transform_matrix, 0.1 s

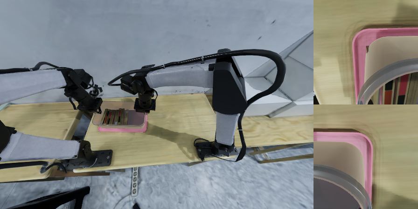R 199 40 74, 3 6 -100, -9 -99 -7, 2. L 224 300 72, 2 -8 -100, -10 -99 8, 2. Camera -82 0 531, 59 -5 -81, -7 -100 0
right matrix: 0.996 -0.089 0.029 0.199 -0.090 -0.994 0.064 0.040 0.023 -0.067 -0.998 0.074; gripper: 0.002
left matrix: 0.995 -0.100 0.016 0.224 -0.098 -0.992 -0.081 0.300 0.024 0.079 -0.997 0.072; gripper: 0.002

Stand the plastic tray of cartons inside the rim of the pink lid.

right matrix: 0.996 -0.085 0.032 0.198 -0.087 -0.994 0.068 0.041 0.026 -0.070 -0.997 0.066; gripper: 0.000
left matrix: 0.995 -0.095 0.011 0.220 -0.094 -0.992 -0.081 0.302 0.019 0.079 -0.997 0.065; gripper: 0.000
